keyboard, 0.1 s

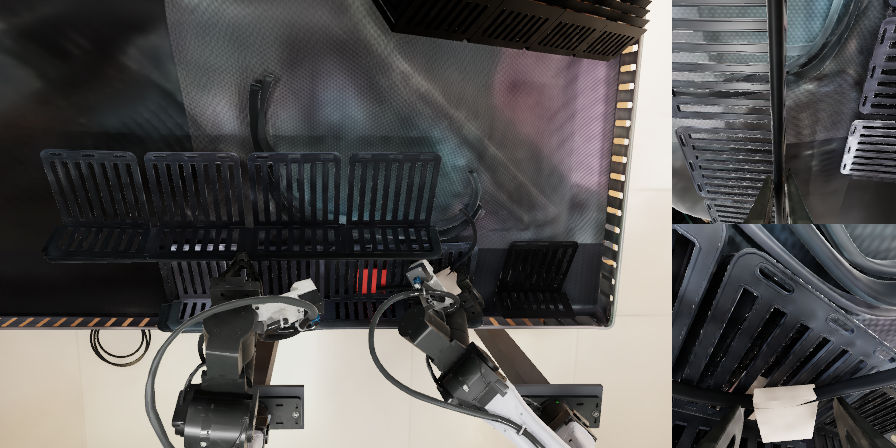R 214 1025 -298, 9 89 44, 79 -33 52, 65. L -121 810 -206, 0 83 56, -1 56 -83, 8. Camera 1126, 1 98 -18, 100 -1 0

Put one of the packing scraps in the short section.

R> a1 L> x8
